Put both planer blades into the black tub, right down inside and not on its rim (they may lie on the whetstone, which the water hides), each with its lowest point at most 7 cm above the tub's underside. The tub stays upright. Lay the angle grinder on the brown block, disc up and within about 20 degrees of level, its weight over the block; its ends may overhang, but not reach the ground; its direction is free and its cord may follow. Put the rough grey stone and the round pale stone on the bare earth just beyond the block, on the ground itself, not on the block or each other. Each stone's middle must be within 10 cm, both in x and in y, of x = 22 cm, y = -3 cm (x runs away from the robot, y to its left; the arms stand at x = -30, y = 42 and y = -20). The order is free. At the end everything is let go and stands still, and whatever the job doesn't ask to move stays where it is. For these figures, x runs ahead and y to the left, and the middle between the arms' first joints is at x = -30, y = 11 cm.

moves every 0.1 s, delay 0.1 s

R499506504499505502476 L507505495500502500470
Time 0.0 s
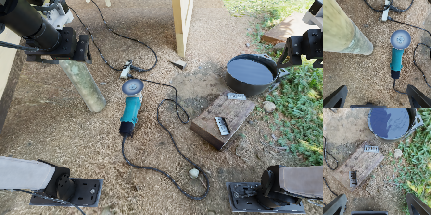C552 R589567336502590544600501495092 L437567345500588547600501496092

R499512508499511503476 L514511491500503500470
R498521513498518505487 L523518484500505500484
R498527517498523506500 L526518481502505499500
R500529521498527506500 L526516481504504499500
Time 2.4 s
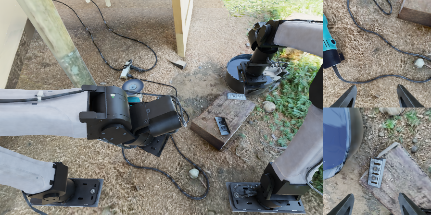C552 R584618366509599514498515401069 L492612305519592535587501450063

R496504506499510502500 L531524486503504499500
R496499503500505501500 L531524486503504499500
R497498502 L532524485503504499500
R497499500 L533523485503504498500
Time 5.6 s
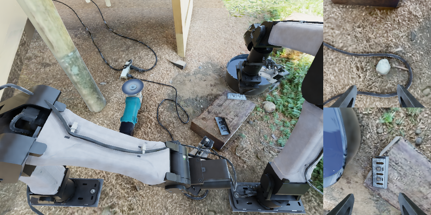C552 R582620368508599513486514402069 L520635288526591532575501434063

R501518501495500503487 L508508495500501501500
R501528501492499505493 L511517497500502501500
R502533499491499506500 L511522500500503500500
R503529497491499505500 L510521504
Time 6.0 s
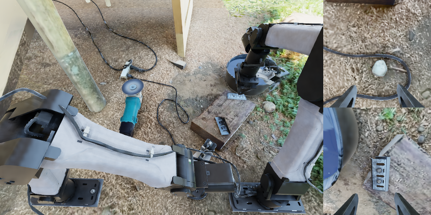C552 R582624369506599509486510401056 L522638287525591532575503434063

R503520498494499504500 L509518505
R501514499496499503500 L508515505499503498500
R501511498496499503500 L506514506
R502511497496499503500 L503514506
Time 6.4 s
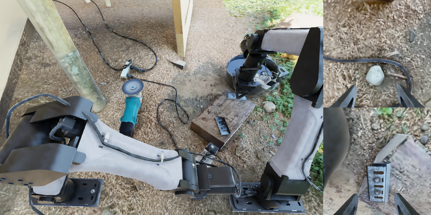C552 R582630369502600504485504401056 L525643287527591532574502433063

R503509497497499502500 L500512505
R503510495497499502500 L500512504
R502511495497499501500 L499512504
R502514495496499501500 L498514504
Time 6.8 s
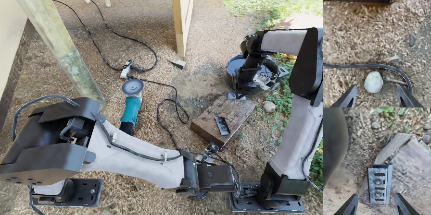C552 R582631370501600503485503401056 L526645288528590532574501433063

R502515495496499501500 L498514504
R502513496497499501500 L498511503
R502510496 L497509502
R503508497 L496507502
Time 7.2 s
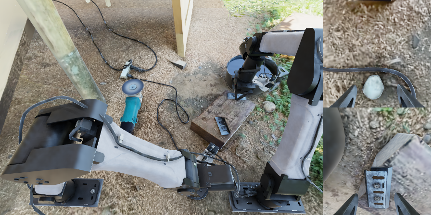C552 R582633369500600501485501401056 L527647289528590532574501433063

R503508497 L496506502
R503508497 L496506502
R502508497 L495506502
R501507497 L495507501
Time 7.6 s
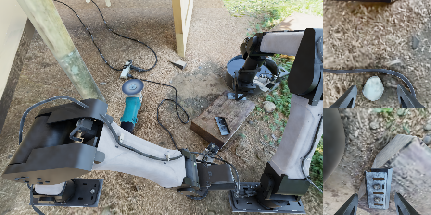C552 R583633369500600501486501401056 L527647289528590532574501432063

R500506497 L495507499
R500504498 L495505497
R500503498 L498503498
R500502498 L499501499
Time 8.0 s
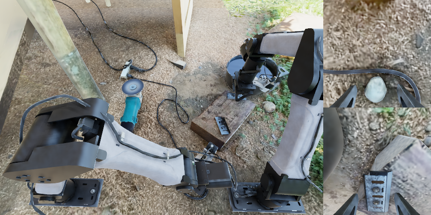C552 R583634369500600501486501401056 L526648290528591531573501432063

R500502498
R500502497
R500502497
R500502497
R500502497
R500502497
R500502497
R500501497
R500501497
R500501497
R500504496
R500507495
R500507495
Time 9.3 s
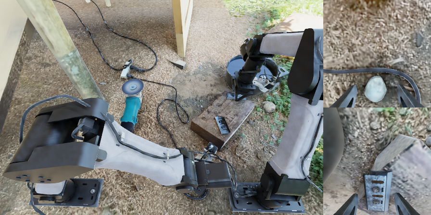C552 R583634369500600501486501401056 L526648289528591530573501431063

R500507495
R500507495
R500507495
R500507495
R500507495
R500507495
R500507495
R500507495
R500507495
R500507495
R500507495
R500507495
R500505495497500500460 L500500500501499501460
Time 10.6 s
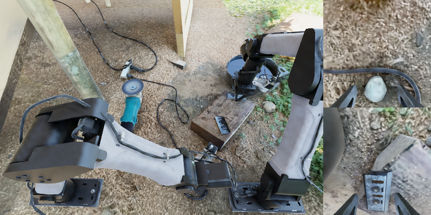C552 R583634369500600502486502401056 L526648289528591530573501431063

R500502495497500500460 L499500500501500501460
R500500500500500500477 L500500500500500500468
R500500500500500500479 L500500500500500500480
R500500500500500500479 L500500500500500500480
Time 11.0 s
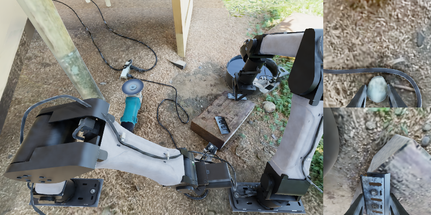C552 R582635368499600500486500401037 L526649289527591530573501431033

R500500500500500500479 L500500500500500500480
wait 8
R500483500 L500485502
R500467500 L500469503
R501453504502493498490 L502448513
R503440510505486497490 L505429524
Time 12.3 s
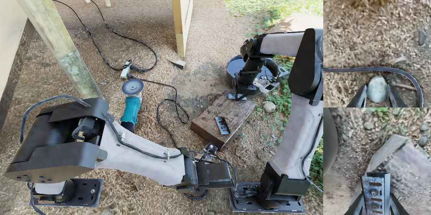C552 R582633367499600498487498401037 L524648290524592530573503431033

R507441519508480495490 L508426534501501495490
R510446522508477494490 L507435537501502494490
R510456518507480494490 L501457525500504497490
R514467522506479492490 L500472525499505499490
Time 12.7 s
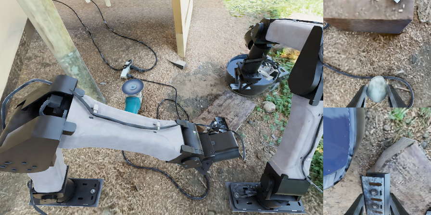C552 R583621373500600504503504400037 L527632301527590533575502434033

R518477526505477491490 L503475528499505498490
R522482535507474490490 L508474536500505496490
R524483539509472489490 L510475541500505495490
R524482541509471489490 L510481540500505495490
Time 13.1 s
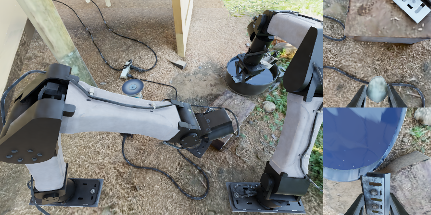C552 R587619381502600509525508404037 L525629312524591533575504434033

R523481544510471489490 L510486539500506496490
R522485545511471489490 L511491538500506497490
R521489541511471489490 L513493539500506496490
R520495539511470489490 L513492539500506496490
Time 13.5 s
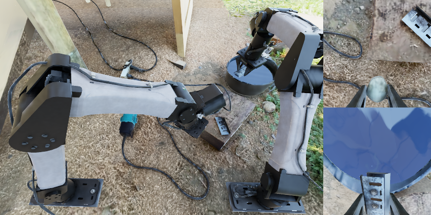C552 R592620393504599516551512415037 L525627326525591534575504434033

R519499543513470489490 L514490540500506495490
R515504544515470490490 L515489541501506495490
R512506545517470490490 L514490541501506495490
R508509543516476492490 L513491541501506495490
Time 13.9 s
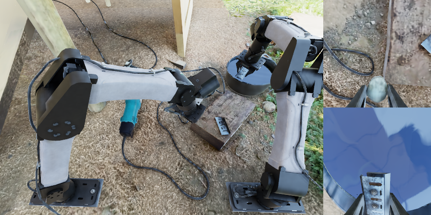C552 R597627399505598520573510432037 L526627340526590534575503434033

R506514540514482494490 L511492541500506496490
R504515536512489496490 L511491541500506496490
R504512532511494498490 L511491540500506496490
R505518533510497498490 L511492539500506496490
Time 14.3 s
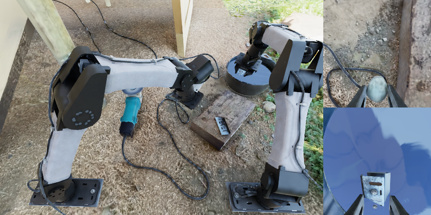C552 R597632404504597525583511446037 L527627355527590535575503434033

R507524536511498498490 L510493539500506496490
R508524535510498497490 L510496539500506497490
R508523534511499497490 L509499539500506497490
R507523534511499497490 L510504537500506497490
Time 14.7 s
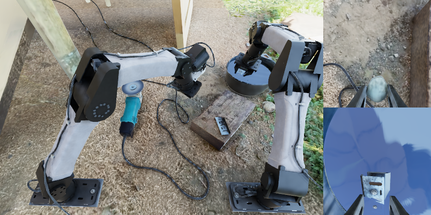C552 R597633404503597525584511447037 L528627370529589536574503433033

R508523534511499497490 L509508535500505497490
R508523534511499497490 L510515532500505497490
R508523534511499497490 L511519530500505497490
R508523534511499497490 L509512518499505497490
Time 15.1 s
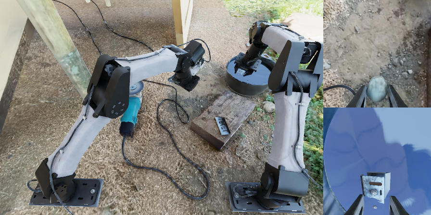C552 R597633404503597525584511447037 L530633382529589536574503433033

R508523534511499497490 L509513513499505497490
R508523534511499497490 L510511509500505496490
R508523534511499497490 L513510511501505495490
R508523534511500497490 L511507509501504495490
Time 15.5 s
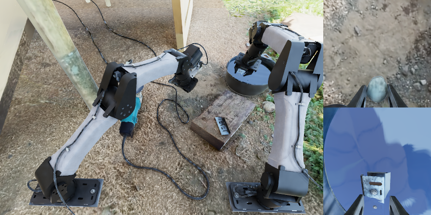C552 R597633404503597525584511447037 L530640386528590535573503432033

R508523534511500497490 L512504510501504494490
R508523534511500497490 L512501509502503494490
R508523534511500497490 L513499510503503494490
R508523534511500497490 L513499508502503494490
